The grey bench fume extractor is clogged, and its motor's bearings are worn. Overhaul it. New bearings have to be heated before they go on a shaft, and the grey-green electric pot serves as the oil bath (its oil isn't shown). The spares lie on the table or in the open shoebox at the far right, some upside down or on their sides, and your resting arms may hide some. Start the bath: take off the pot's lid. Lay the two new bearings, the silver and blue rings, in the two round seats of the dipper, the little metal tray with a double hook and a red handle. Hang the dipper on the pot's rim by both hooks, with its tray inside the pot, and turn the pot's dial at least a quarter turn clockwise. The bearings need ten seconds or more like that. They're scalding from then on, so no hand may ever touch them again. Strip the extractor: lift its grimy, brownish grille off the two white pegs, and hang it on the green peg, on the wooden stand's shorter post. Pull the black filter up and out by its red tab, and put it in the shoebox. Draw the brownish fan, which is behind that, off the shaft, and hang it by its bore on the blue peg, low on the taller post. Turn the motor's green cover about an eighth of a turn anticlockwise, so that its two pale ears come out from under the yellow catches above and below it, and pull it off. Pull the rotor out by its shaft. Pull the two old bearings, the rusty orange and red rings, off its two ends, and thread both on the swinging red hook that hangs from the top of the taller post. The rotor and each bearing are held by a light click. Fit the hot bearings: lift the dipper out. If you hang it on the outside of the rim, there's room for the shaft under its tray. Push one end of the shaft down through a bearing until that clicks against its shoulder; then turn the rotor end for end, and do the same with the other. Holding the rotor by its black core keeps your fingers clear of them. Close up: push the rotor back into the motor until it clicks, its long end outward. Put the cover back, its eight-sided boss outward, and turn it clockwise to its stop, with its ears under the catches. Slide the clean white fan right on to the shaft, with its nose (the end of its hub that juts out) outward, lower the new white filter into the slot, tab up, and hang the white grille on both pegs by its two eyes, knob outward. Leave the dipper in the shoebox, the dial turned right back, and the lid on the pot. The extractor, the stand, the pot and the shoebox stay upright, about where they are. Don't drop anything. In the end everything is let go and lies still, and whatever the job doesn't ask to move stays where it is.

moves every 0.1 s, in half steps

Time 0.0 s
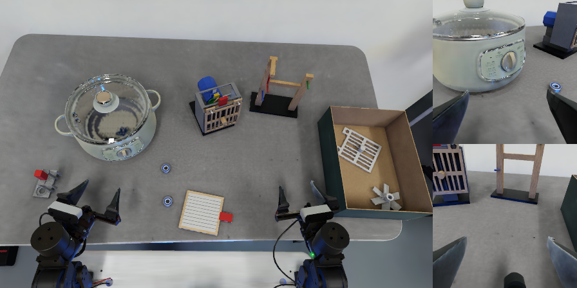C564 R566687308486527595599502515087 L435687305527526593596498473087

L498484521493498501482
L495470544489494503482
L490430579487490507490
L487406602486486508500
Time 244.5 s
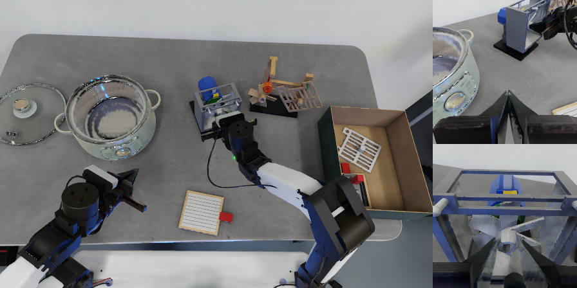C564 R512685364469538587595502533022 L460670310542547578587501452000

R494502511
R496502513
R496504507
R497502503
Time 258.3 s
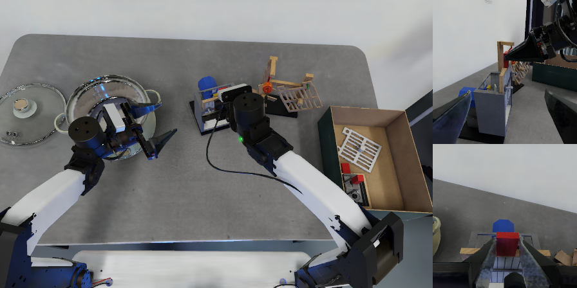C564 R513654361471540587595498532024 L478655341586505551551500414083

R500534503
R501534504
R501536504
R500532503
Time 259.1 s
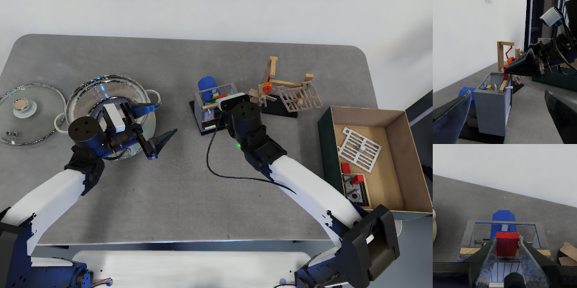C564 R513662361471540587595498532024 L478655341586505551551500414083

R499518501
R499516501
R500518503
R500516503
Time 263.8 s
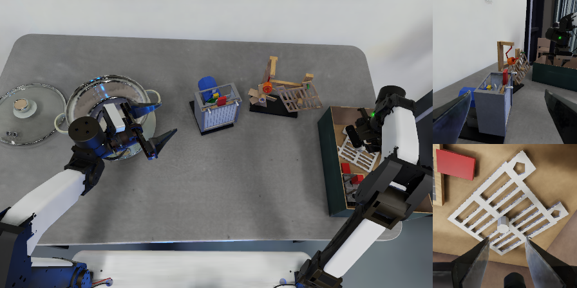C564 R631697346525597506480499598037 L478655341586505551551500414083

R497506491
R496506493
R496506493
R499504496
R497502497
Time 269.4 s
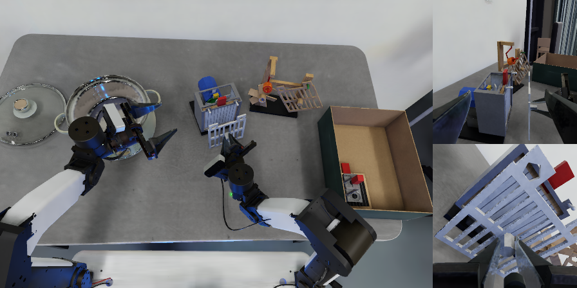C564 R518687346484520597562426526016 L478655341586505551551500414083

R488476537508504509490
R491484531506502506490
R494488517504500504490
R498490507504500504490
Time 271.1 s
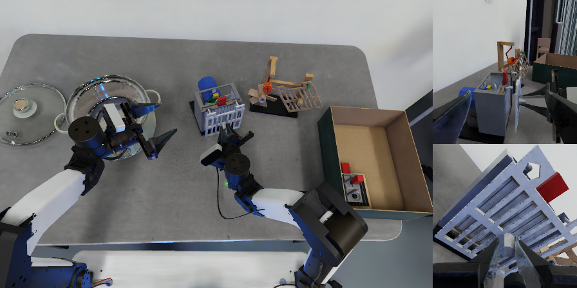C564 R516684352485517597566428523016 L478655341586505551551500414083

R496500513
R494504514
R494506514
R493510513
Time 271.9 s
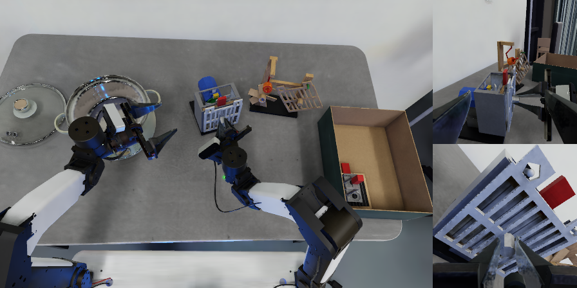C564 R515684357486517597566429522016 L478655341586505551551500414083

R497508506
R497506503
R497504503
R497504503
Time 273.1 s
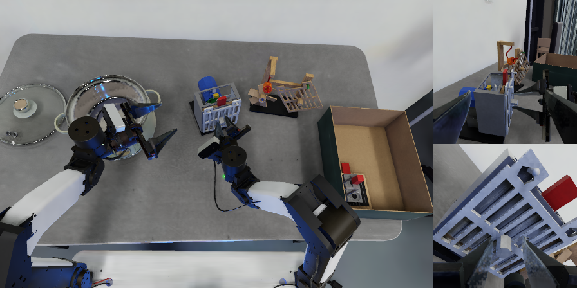C564 R514685357485517597566429523031 L478655341586505551551500414083

hold
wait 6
R509502478 L477504494496488501500
R516502454 L452510488493476504500
R504496443498502516500 L414516480489456505500
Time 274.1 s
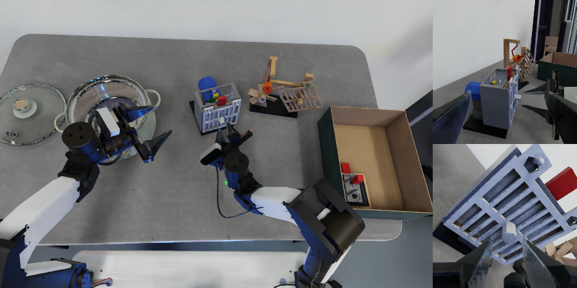C564 R516687352484519597566429525031 L472656339581507559559498419083

R491490445495506530500 L389524474484444507500
R465492453488510554500 L376528472481438507500
R448498461482514570500 L375530471481438507500
R438502465477516577500 L375532471481438507500
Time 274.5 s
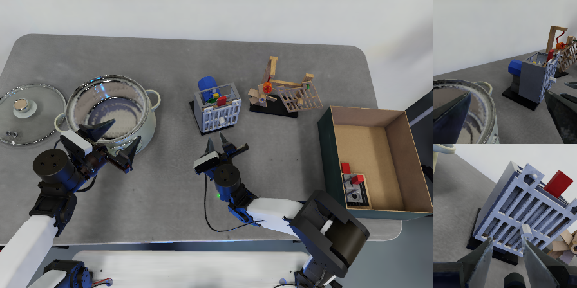C564 R507685343482521596586456526031 L450659333552516584585496448083

R437504466477516580500 L375532468480438505500
R437508466476516579500 L373532467479438507500
R438508465476516579500 L373532464479438507500
R438504465476516579500 L373534464480438505500
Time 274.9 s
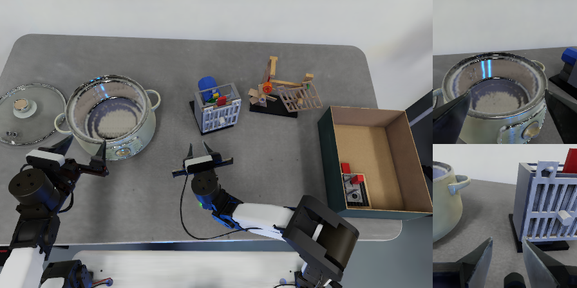C564 R494685337478525594598505521031 L427663326515527595599496485083

R440506466476516579500 L373532461480438505500
R438506468476516579500 L386526466483444505500
R438506468477518577500 L399522467486450505500
R437504466477518577500 L428510478491466506500
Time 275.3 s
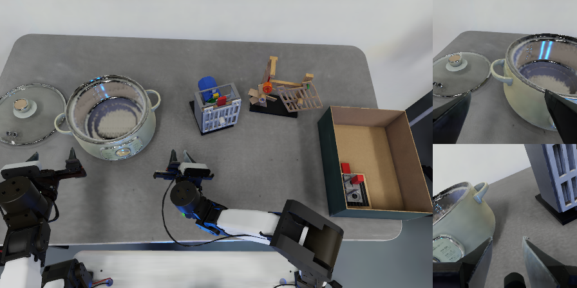C564 R481686330473526593584553509031 L407669320482537591598499520083

R438504465476516576500 L452502485496478504500
R438504468476516576500 L479496493500490503500
R438504468476516576500 L492494497
R437506466477516577500 L497494500
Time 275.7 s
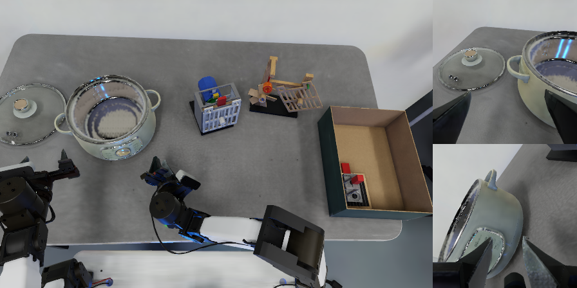C564 R468686324468525591550586493031 L403669319476539589596501526083

R440506466477516577500 L497494500
R438504468477516577500 L499494499
R438500468477516577500 L499494499
R444500471479516570500 L500494500
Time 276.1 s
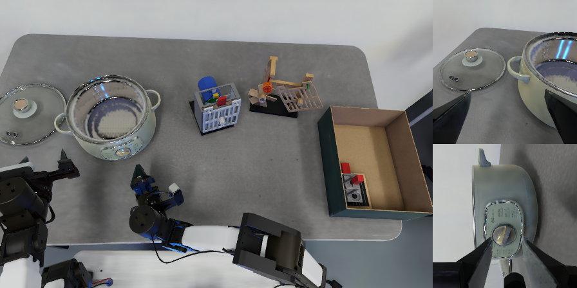C564 R456687317464522591504597478031 L402669319475538589596501527083

R452502474481514560500 L499496501
R468506498488512539500
R480510517494508523500
R488510528497506508500
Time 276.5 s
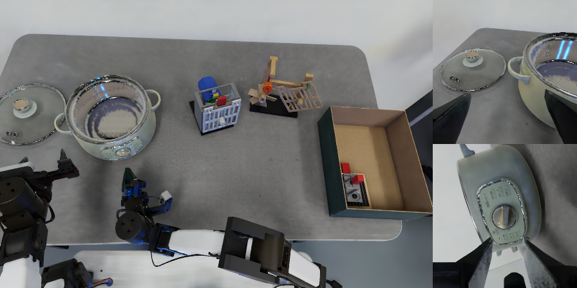C564 R448688316463519591479593472031 L402668319475538589596501527083

R491508528
R495506518
R499508504
R500508500
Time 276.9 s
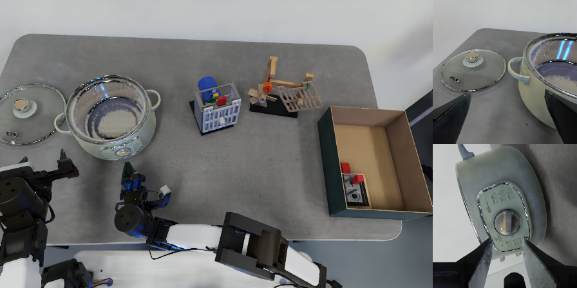C564 R448688320464519591477593471031 L402668319475538589596501527083

R501508499
R501508499
R501508499
R501506499
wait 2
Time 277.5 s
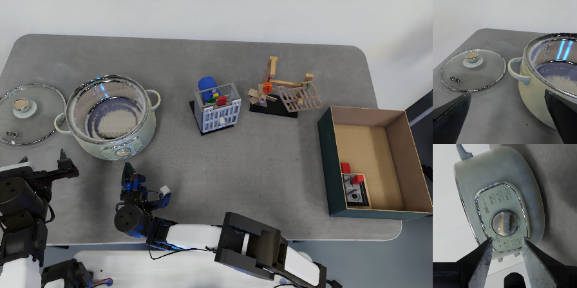C564 R448689320464520591478593471031 L402668319475538589596501527083

hold
R494504517
R487506532
R484506541
R484506544
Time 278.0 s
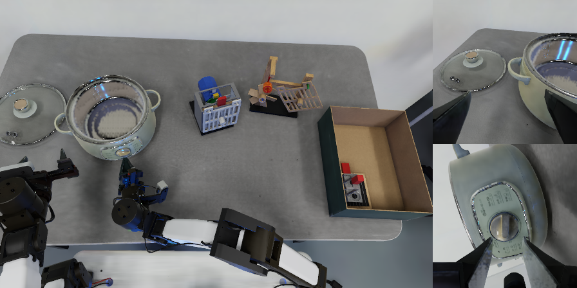C564 R446690325465520592477593471031 L402668319475538589596501527083

R488506534
R490506521
R491502508
R496500504
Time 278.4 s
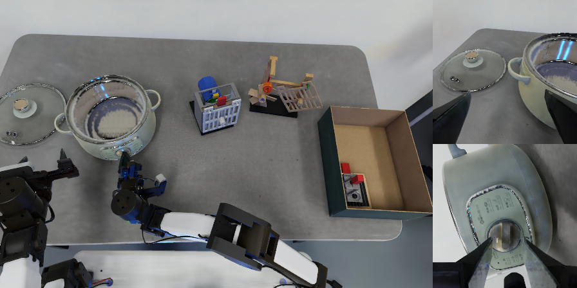C564 R444691329465520592478593471031 L402668319475538589596501527083

R497498503500498500469
R499498501500498500469
R499498501500498500482
R499502501500498497489
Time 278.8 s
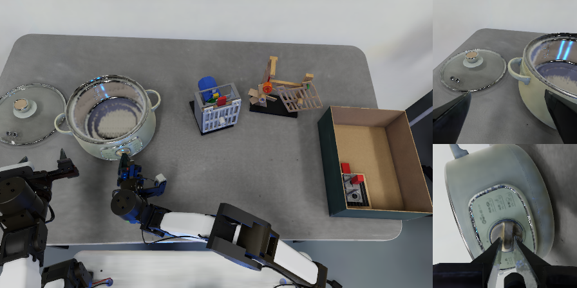C564 R444690329466519592477593472012 L402668319475538589596501527083

R499502501500498497489
R499502501499498499489
hold
R496502499
R496502499
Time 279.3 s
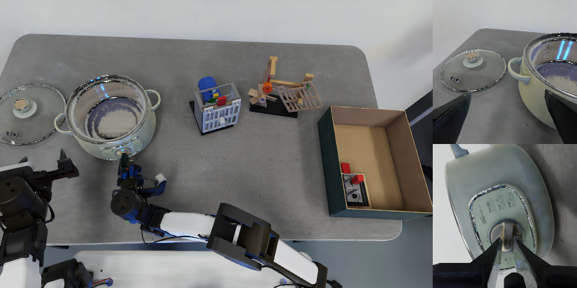C564 R444690329466519592478593472012 L402668319475538589596501527083

hold
hold
hold
hold
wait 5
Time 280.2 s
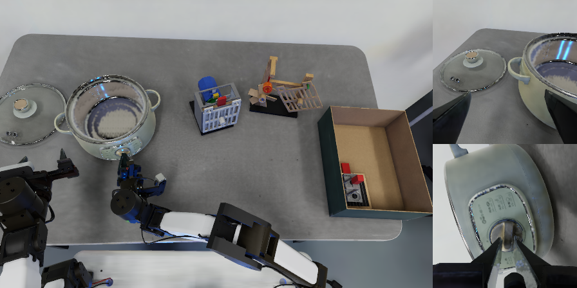C564 R444690329465520592478593471012 L402668319475538589596501527083

hold
R499502499515492463490
R499500499529484430490
R500500500538480404490
R500502500541480399490
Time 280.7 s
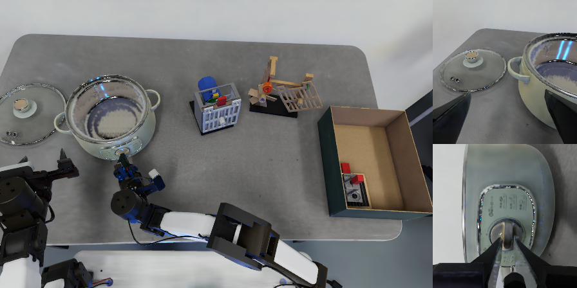C564 R444690329465519592519597487011 L402668319475538589596501527083

R500502500541480396490
R501500501541480396490
R503500500541480396490
R503498500543480397490
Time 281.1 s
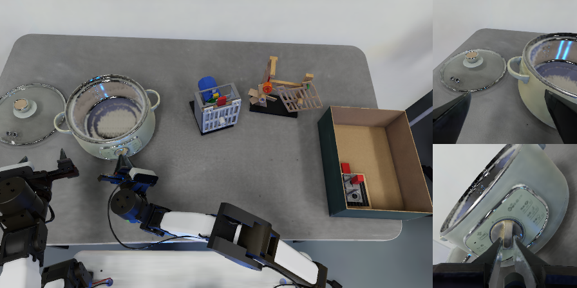C564 R443690329464519591573567515011 L402668319475538589596501527083

R504498501544482396490
R504498501544482396490
R506498503535488421491
R504498504525492445491
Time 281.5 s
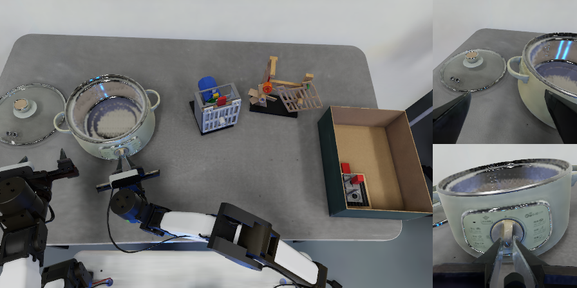C564 R443691328463519591593514535010 L402668319475538589596501527083

R504496504518496464491
R504496504515498472491
R506498503513500476491
R506496503512500478492
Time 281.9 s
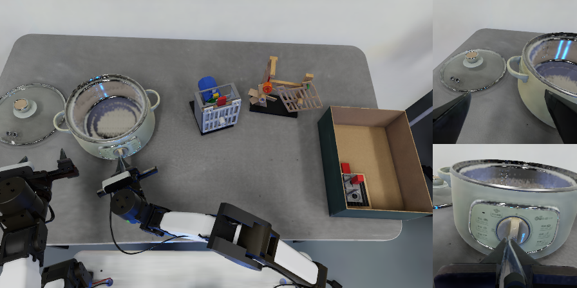C564 R441692328460521589590494542000 L402668319475538589596501527083

R514492509513506482500
R514488509512508486500
R500500500500500500500
R500500500500500500500
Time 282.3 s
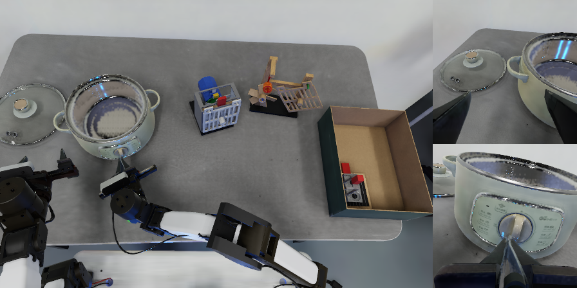C564 R441693327457523587587486547000 L402668319475538589596501527083

R503496503
R511488509504510501500
R513488507504510504500
R513486507504510504530
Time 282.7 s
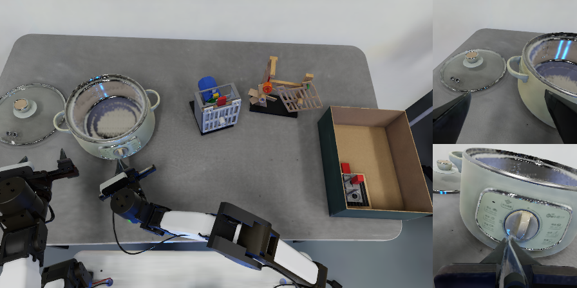C564 R440694327456524586586485548004 L402668319475538589596501527083

R511484509506512506530
R511484509506512506521
R513484510506512506500
R510490507503508503500
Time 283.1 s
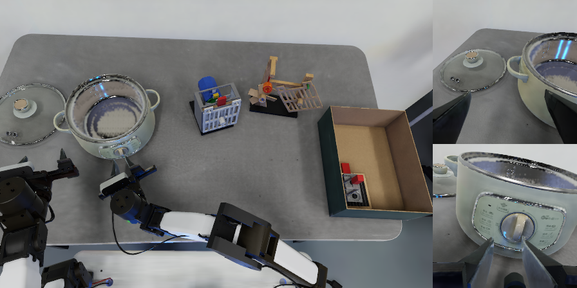C564 R441693327459522588588486545029 L402668319475538589596501527083

R504494504
hold
hold
hold
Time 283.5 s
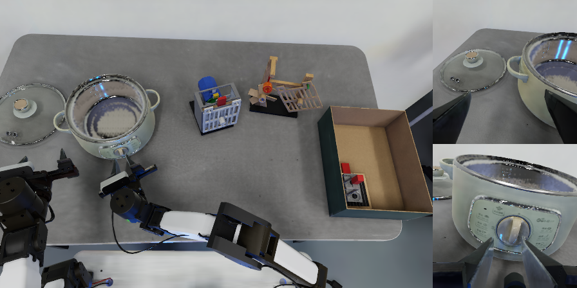C564 R441692328460521589589486544029 L402668319475538589596501527083

hold
hold
hold
hold
hold
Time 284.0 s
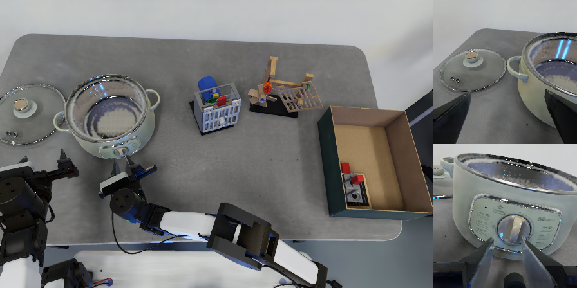C564 R441692328460522589589486544029 L402668319475538589596501527083

R512496478 L481508518496500499487
R521490455 L463516536492500497487
R521484449 L438520563489500497492
R516478459 L422518581486502497500
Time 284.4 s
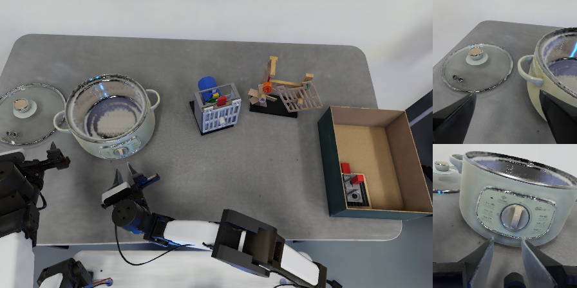C564 R444692320459522589588484545029 L393672327475545585596500528070

R512486483 L412518590486502497500
R507490496 L414520589486504497500
R504494501 L414524586485504495500
R501492501 L414530586483502497500
